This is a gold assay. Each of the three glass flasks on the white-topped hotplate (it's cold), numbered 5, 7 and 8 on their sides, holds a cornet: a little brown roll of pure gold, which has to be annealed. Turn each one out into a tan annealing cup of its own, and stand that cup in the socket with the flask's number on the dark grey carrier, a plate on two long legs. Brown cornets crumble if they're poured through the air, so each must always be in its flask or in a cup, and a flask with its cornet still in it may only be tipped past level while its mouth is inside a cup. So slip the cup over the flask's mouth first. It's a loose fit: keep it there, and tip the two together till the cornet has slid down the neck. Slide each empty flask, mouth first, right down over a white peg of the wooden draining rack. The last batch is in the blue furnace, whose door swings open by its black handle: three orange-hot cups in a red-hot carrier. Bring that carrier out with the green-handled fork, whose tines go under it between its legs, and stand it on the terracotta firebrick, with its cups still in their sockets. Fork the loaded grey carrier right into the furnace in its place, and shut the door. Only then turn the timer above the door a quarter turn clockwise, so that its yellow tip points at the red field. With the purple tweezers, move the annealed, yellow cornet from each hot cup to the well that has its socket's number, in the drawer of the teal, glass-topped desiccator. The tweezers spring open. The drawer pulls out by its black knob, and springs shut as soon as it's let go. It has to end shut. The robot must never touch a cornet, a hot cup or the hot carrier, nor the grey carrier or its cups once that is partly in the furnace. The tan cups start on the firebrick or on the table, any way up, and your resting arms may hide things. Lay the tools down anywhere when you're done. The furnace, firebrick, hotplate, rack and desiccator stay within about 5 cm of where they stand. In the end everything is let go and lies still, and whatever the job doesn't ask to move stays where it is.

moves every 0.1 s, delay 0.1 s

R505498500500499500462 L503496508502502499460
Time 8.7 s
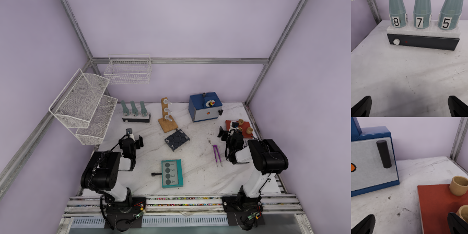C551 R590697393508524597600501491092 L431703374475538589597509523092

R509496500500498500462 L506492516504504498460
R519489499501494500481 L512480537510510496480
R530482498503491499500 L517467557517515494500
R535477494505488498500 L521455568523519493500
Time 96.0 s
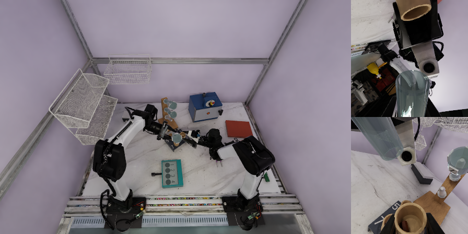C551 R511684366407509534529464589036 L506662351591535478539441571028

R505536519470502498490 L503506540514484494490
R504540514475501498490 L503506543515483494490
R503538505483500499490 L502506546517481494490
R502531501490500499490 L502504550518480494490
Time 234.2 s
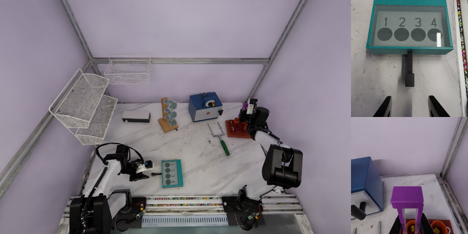C551 R610670409501536593600501498020 L466704316565575508511501401042

R502500506507497497500
R502501504506497497500
R502503503504498498500
R502505502503498498500
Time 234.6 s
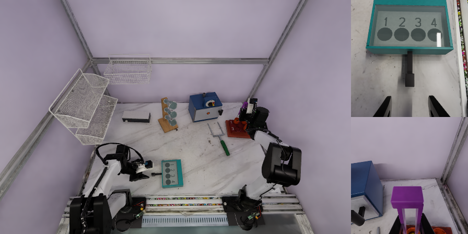C551 R610669410501531595600500500020 L466704316565575508511501401042

R502507501502498498500
R502507501502498498500
R502506501
R501502501
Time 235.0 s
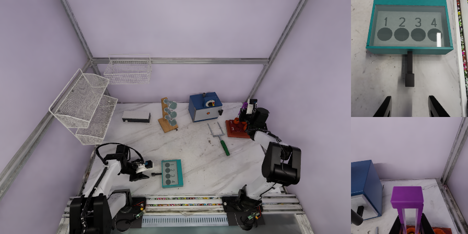C551 R611670410500531595600499500020 L466704316565575508511501401042

R500497501
R499496501
hold
hold
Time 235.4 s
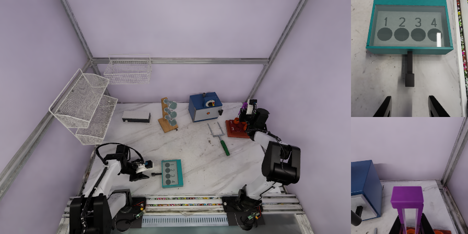C551 R611670411499529596600498502020 L466704316565575508511501401042

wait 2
R500501500 L501502500
R500502500 L503504500
R500505500 L508510501500500498500
R501507501499501501500 L512515501
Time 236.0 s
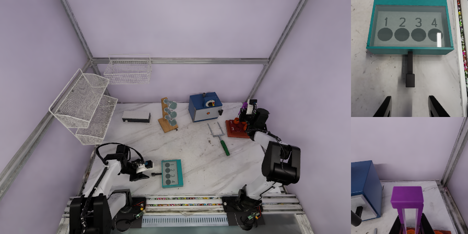C551 R611670411499529596600498502020 L467704316565575508511502401042

R501510501 L515518503500499496500
R501512502 L517518506502499495500
R500514501 L515514508502498495500
R500514501 L514510509503498495500
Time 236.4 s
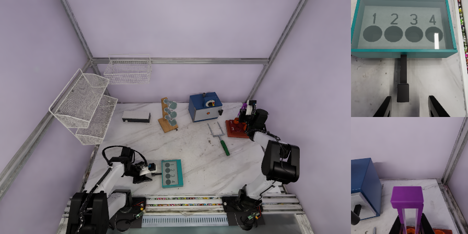C551 R611672411499530595600498502020 L470710314566575505509499400042

R501515501 L510504510503498496500
R501513501 L507501508503498496500
R501509501 L505499506502499497500
R501507501 L504499503501499497500
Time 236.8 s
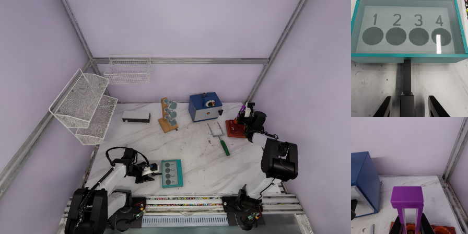C551 R611678411499531595600498502020 L472713316567573507510500401042

R501505501 L503499501
R501508501 L503499500
R500507501 L503499500
R500508501 L502499500
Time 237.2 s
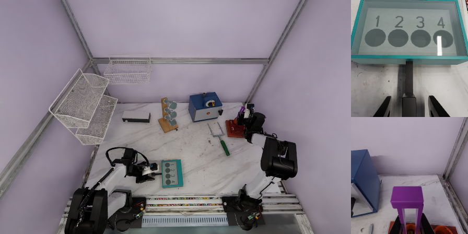C551 R611680411499530595600498502020 L473713316568572508511501401042

R501507501
R501505501
R500504501
hold
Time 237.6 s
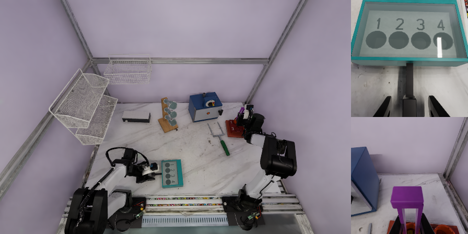C551 R611682411499530595600498502020 L473712316569572508511501401042

hold
R500502500
R500502500
R500502500
